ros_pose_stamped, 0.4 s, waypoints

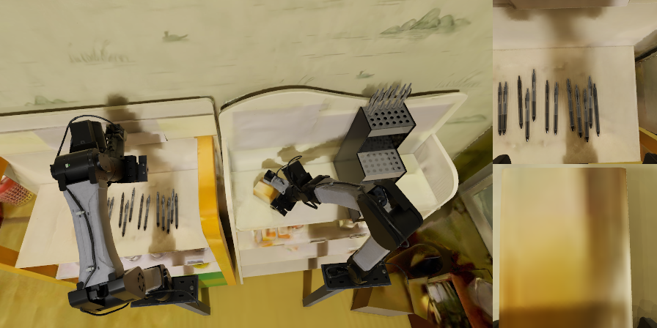R 288 -98 20, 31 36 -88, 77 -64 1, 92. L 271 347 313, 48 -2 -88, -1 -100 2, 92. Camera -139 44 976, 52 -3 -85, -8 -100 -2
right_pose: {position: {x: 0.2883, y: -0.0979, z: 0.0201}, orientation: {x: -0.877, y: -0.416, z: -0.221, w: 0.098}}
right_gripper: {position: 0.0920}
left_pose: {position: {x: 0.2708, y: 0.3473, z: 0.3133}, orientation: {x: 0.969, y: -0.001, z: 0.247, w: 0.009}}
left_gripper: {position: 0.0920}

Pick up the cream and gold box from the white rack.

right_pose: {position: {x: 0.2866, y: -0.0916, z: 0.0200}, orientation: {x: -0.872, y: -0.421, z: -0.224, w: 0.108}}
